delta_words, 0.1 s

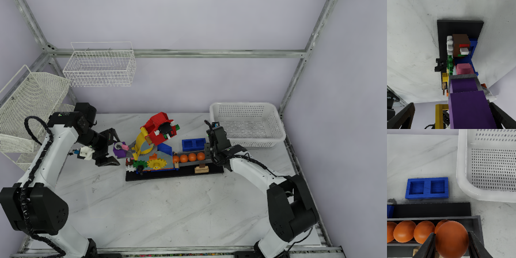R 99 757 537, -7 73 68, 100 1 10, 39. L -284 678 454, 41 90 17, -16 -11 98, 90. Camera 891, 1 76 65, 100 -1 0

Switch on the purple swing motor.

R tipaway 0 close 3 L open 1
